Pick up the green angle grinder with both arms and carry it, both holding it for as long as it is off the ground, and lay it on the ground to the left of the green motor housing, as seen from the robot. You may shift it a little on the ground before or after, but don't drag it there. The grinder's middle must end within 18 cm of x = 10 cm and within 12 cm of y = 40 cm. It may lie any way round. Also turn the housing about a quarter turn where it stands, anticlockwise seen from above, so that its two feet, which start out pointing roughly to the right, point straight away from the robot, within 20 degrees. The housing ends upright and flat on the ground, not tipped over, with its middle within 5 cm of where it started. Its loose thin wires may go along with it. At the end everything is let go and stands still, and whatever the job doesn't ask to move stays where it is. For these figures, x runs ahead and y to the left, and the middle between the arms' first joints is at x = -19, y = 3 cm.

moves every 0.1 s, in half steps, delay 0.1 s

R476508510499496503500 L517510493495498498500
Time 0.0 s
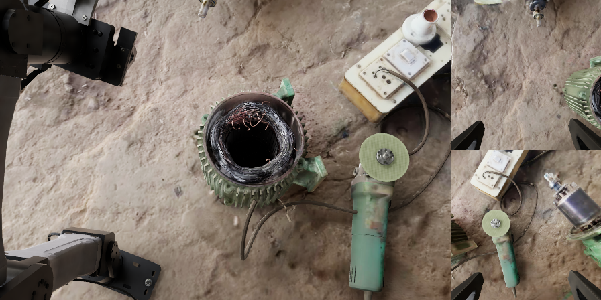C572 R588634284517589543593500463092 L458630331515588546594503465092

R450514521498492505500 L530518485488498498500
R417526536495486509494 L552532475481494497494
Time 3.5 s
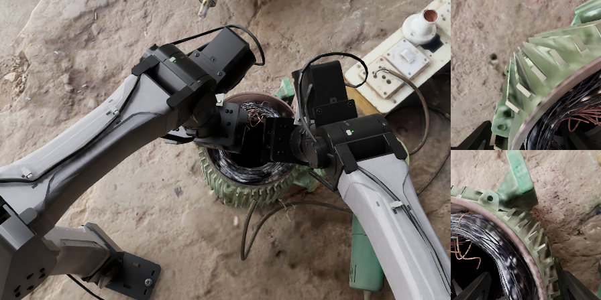C572 R527672311488594533599515494066 L496673312515599504597486481065

R501492497501496502460 L502480506508500494460
R502494495500496500460 L501480506508504494460
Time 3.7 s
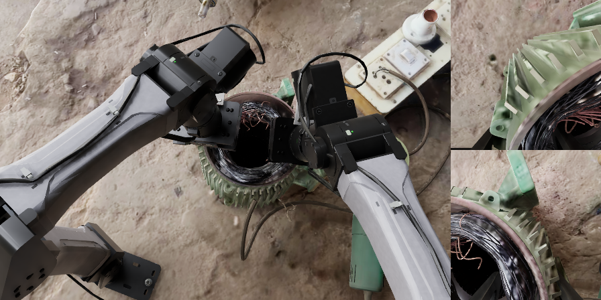C572 R527672311487593533599516494054 L496673312515599505597486483053

R500494496502496499460 L501480506508504494460
R500494496500496500460 L501480506508504494460
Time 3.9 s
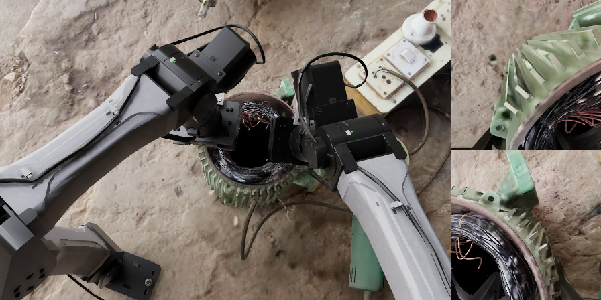C572 R527672311487593533599516494054 L496673312515599505597486483053

R495490498504484500490 L499480507508492494490
R490486502506474499490 L499478507508482494490
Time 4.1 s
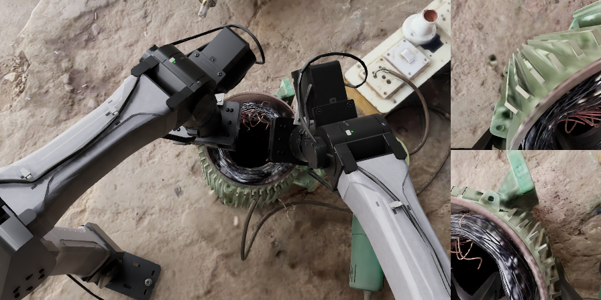C572 R527672311487593533599516494054 L496673312515599505598486483053

R482478508513462499490 L498474510508470492490
R476470515517450499490 L496470511507460491490
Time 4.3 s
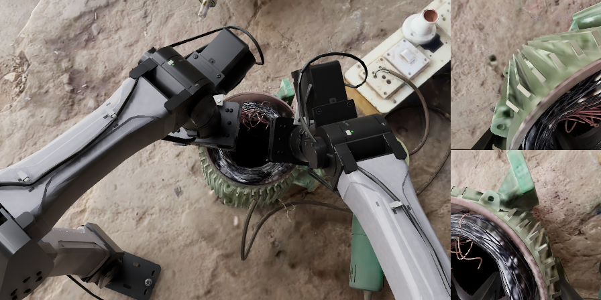C572 R527672311487593533599516494054 L496672312516599507598485485053

R473462523522444499490 L499466509508456488490
R471452530524442500490 L505462511511456484490
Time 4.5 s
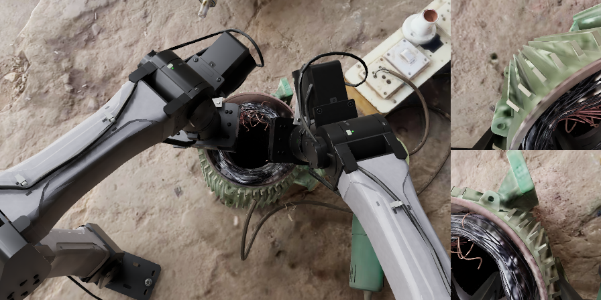C572 R526672311486593533599516498054 L496672311515599508598486489052

R469446535527440502490 L508458514513454484490
R467438540529438503490 L512454517514454481490
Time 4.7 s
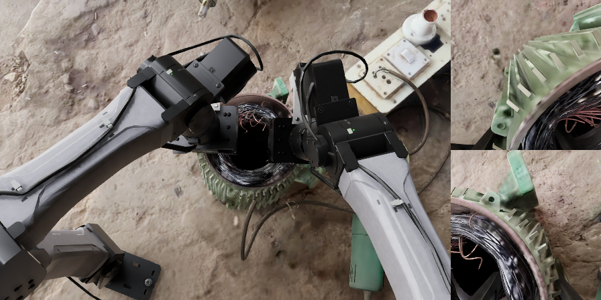C572 R526672312484593533599515504054 L495672310514599508599486495052

R465430546532436504490 L517448519516452478490
R463422551537436504490 L519444520518450475490
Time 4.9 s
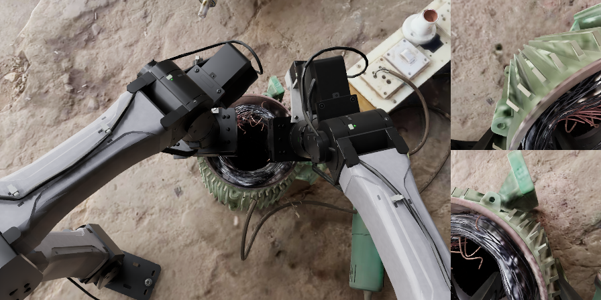C572 R525672312482593532598515511054 L495672308513599509599487501052

R461418552537436506490 L520442522519450474490
R459414552539436509490 L521440524519450474490
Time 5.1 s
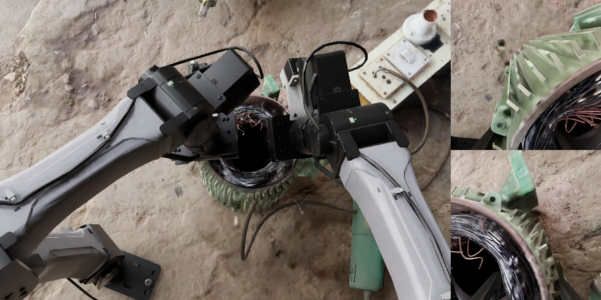C572 R525672313481593531597514519054 L495672307512599510599487509052

R459416551539436509490 L524442525521450473490
R458416549537438510490 L522442525521450473490
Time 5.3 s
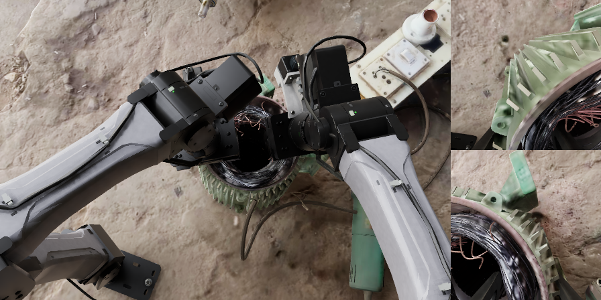C572 R524672314479593529595513527054 L495672305511599511598487516052

R457418547538438512490 L522442525521450473490
R457418547536438513490 L522442525521452473490
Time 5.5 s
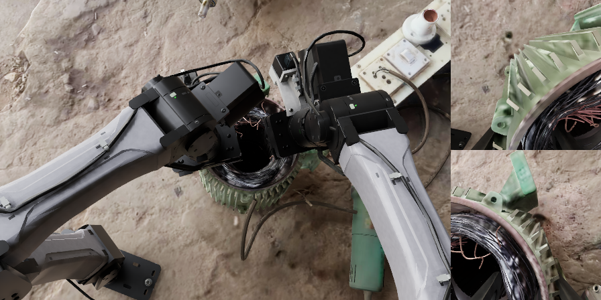C572 R523672315477593528593513534053 L495672304510599512596487524052

R458418544536438513490 L524444525522452475490
R457420542534438514490 L524444525522450475490
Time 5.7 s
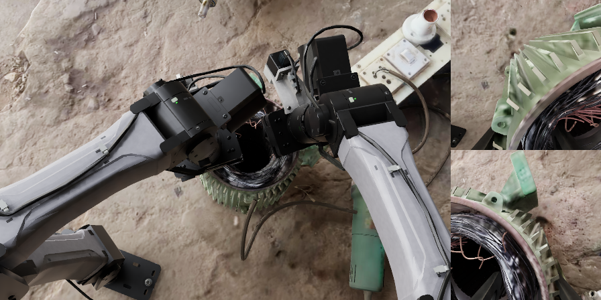C572 R523672316475593526590513541053 L495672303510599513594487531052

R457420541534440514490 L524444525522450475490
R456422539533440516490 L522444525522450475490
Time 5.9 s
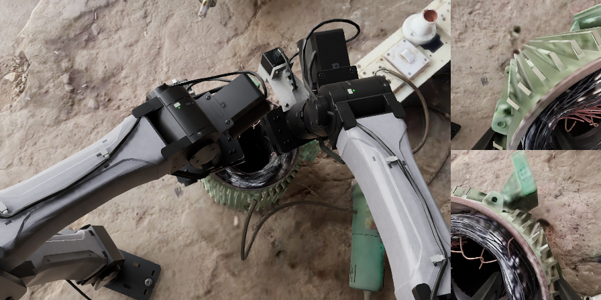C572 R522672317474593524587512548053 L495672302509599514592487538052

R460432533528440514490 L518450523519450479490
R462442527523440514490 L517456519518450481490
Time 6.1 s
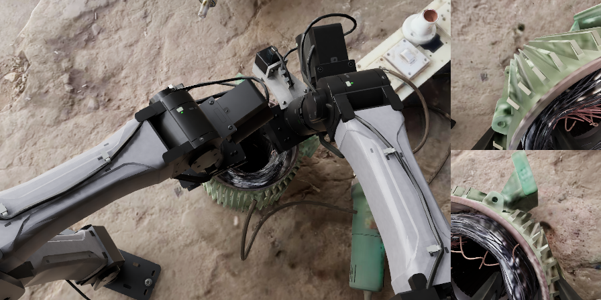C572 R521672318472594522583512554053 L495672301508599514589487544052

R464452522519442514490 L513462516517450484490
R468462516516444511490 L511466510514450487490
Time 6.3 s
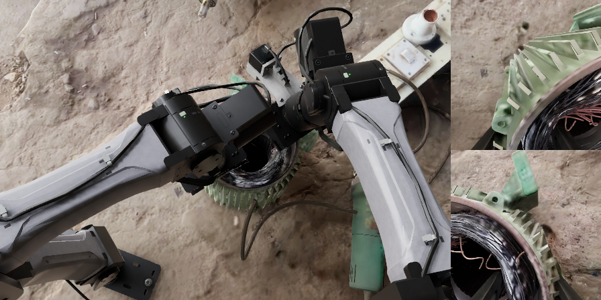C572 R520672319471594519578512561053 L496672300507599515585486551052

R472472510511444510490 L510470509513450490490
R500500500500500500490 L500500500500500500490
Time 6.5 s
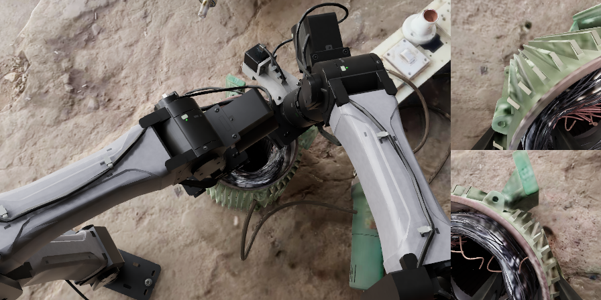C572 R519672319471594517576511564053 L496672300507599516583486554052

R500500500500500500490 L500500500500500500490
hold
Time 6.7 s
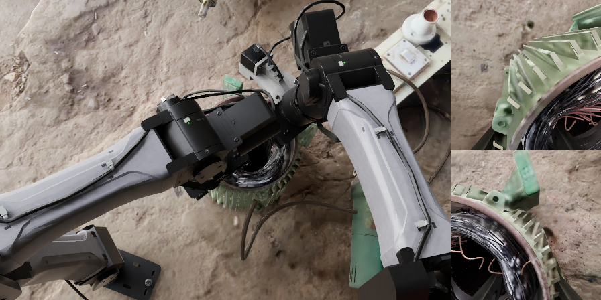C572 R519672319471594516574511567053 L496672299506598516581486557052

L501500502500506500490
L501500502500506500490
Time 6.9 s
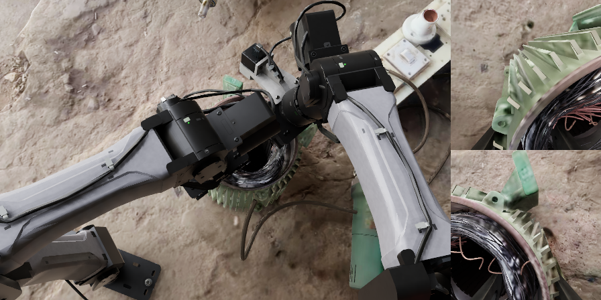C572 R519672319471594517574511566053 L496672299506598516581486557052

R502500499500502500523 L501500502500506500523
R502500499500502500523 L501500502500506500523
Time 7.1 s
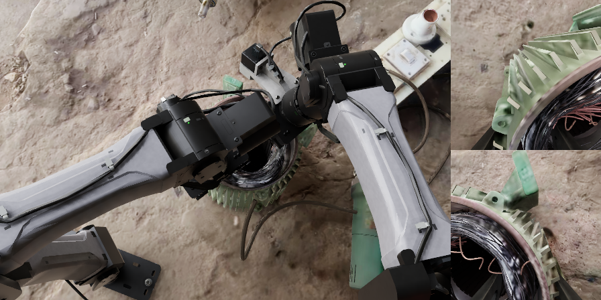C572 R519672319471594517574511566054 L496672299506598516581486556053

R502500499500502500520 L501500502500506500520
R503496501 L496508502
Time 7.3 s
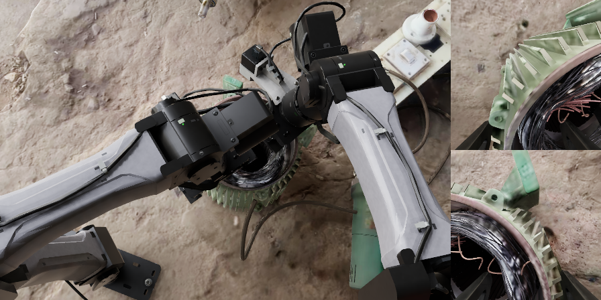C572 R519672319471594516574512566074 L497670299510598518583482553073

R501496502 L496514502496496506500
R501496502 L496514502496496506500
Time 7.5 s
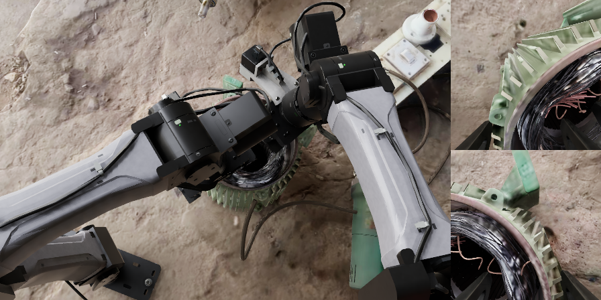C572 R519672319471594516574512566074 L497670299510598518583482552074

R504474500 L494488501496496506500
R507450501 L493462499496496506500
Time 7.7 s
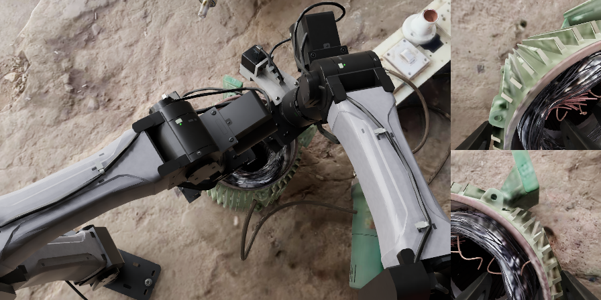C572 R519672319471594516574511566074 L497671299509598517583483552074

R518418497501504502500 L500420500499498503500
R530396489500508504500 L504392498500500500500
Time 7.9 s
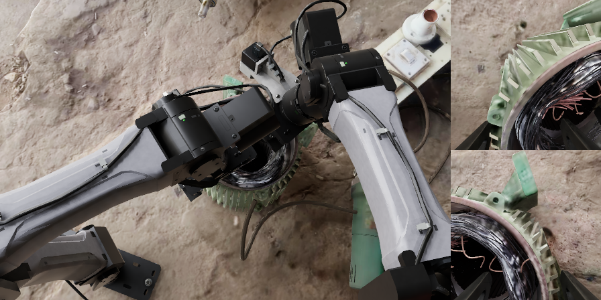C572 R519669320471594518574510566074 L497668300510598517583482553074

R573418453492522512500 L537402506504506498500
R607442421485532522500 L567424508506514499500
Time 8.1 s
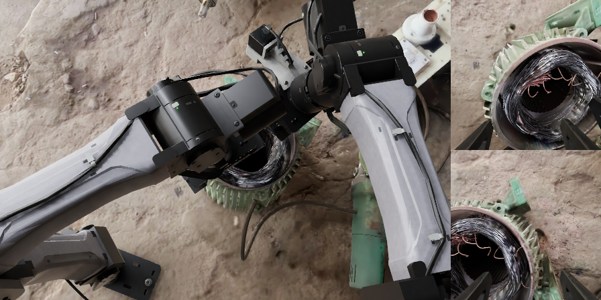C572 R522661322470593523576509564074 L500658302514597520582478552074

R633468395484542533500 L603454517508520499500
R638484390486546539500 L627470521514524496500
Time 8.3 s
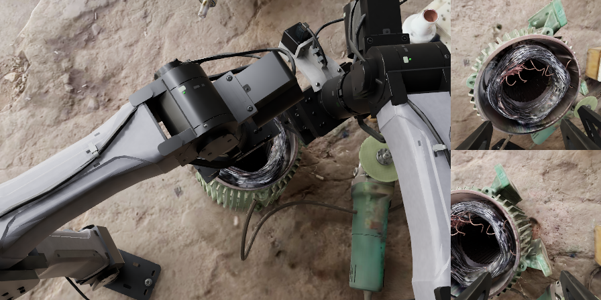C572 R534657317470592525583513555074 L507652303517596521583475549074

R626502389489546544500 L637478526518526490500
R618508395490544548500 L646480531524528485500
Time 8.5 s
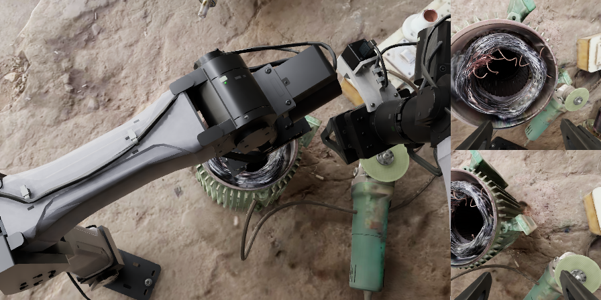C572 R548655308467590528589520540074 L517651305519596521586474543074

R602522388494544551495 L649492523530530478505
R591530382496542552495 L652502513535534474505
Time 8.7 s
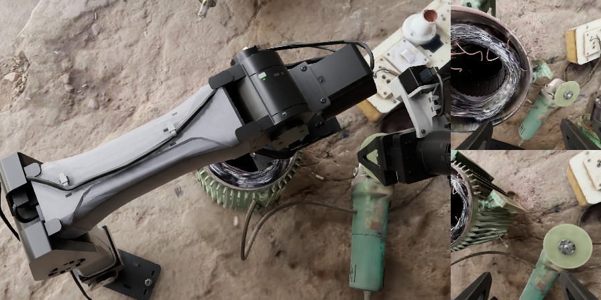C572 R562657300464588532593529524073 L528651306523595522588470536075

R559550370499540548500 L636530483537536469500
R536560367504538544500 L625554461538538466500
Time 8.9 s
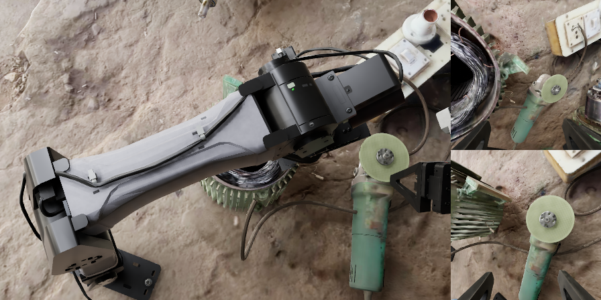C572 R573662289461584537592539508070 L538652306531592525589463525078

R497572371505528541500 L596586435538536466500
R477574381507522536500 L582574423539534459500
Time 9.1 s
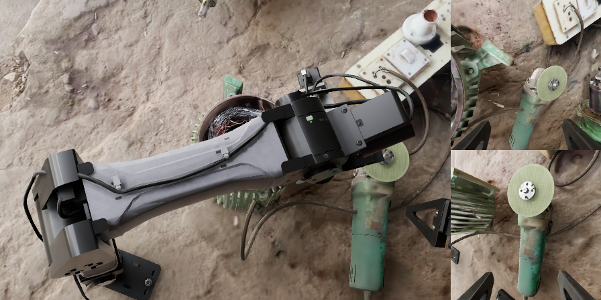C572 R578669277459581541588547494070 L545664300535590526591461513078

R464570402507514532500 L574546424538530451500
R464564417509512527500 L565540433534522453500
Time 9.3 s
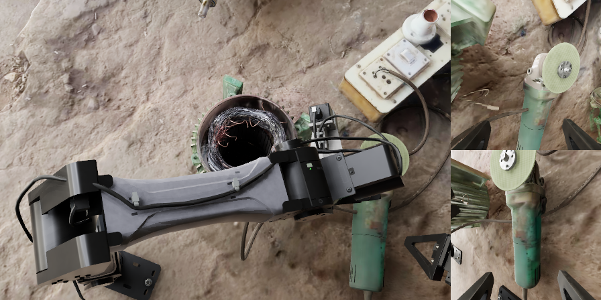C572 R578677267457578545583554486070 L548675292542587527590456500078

R464546448510506518500 L565532448527514456500
R467538469510502513500 L563524455524508459500
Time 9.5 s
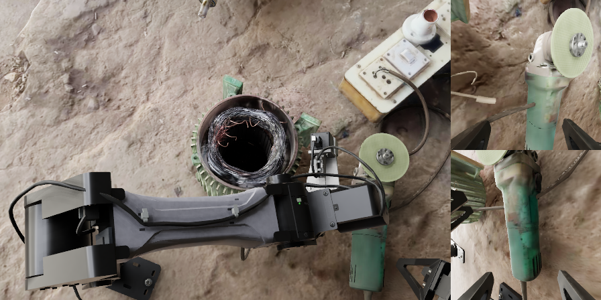C572 R575682259454575547578559481070 L549683285548583528587452491078

R473524488509496507500 L560516468518502466500
R475518498507496506500 L547528473514498477500
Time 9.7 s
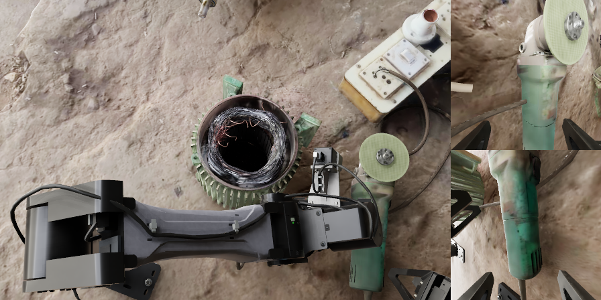C572 R573686257453574549577561482070 L553685282556577529583445486078

R484506503506498504500 L530526483509496485500
R486498504505498507500 L518520490507494491500
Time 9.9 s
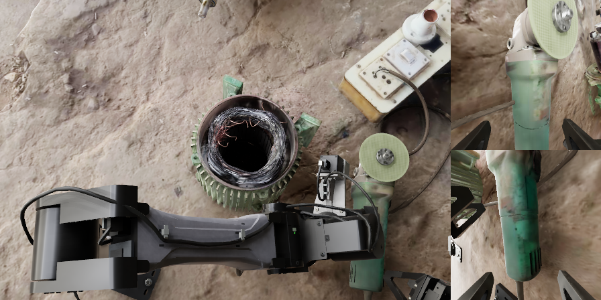C572 R572688256453574549578561483070 L556687280560574531580442484078

R489492505505498507500 L510512493503494492500
R486492504504498509500 L508514492504496494500
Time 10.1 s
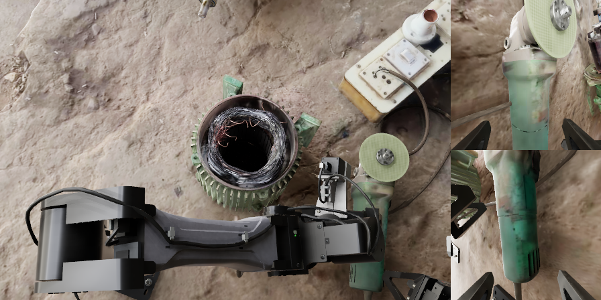C572 R572689256454574549578560483070 L557687280561573531579441484078

R485490505504500509500 L502516490
R484490503502500510500 L501520491
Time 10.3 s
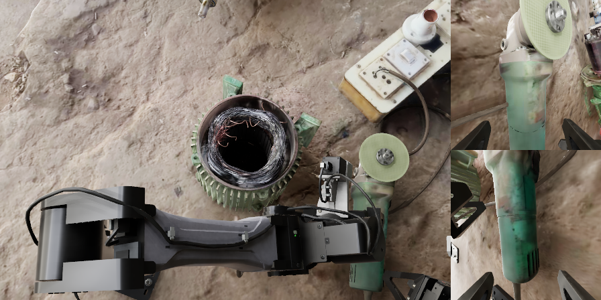C572 R573689256454574549579560484070 L558686280562571532578439484078

R484490503502500510500 L501518491
R484490503502500510500 L500514496
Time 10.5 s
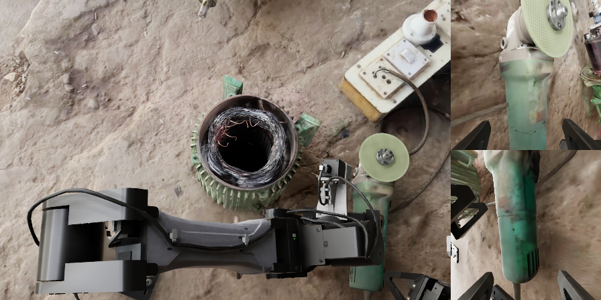C572 R573689256454574549579559484070 L558687279563571533578439484078

R486492502502500510500 L499506498
R487492501501500508500
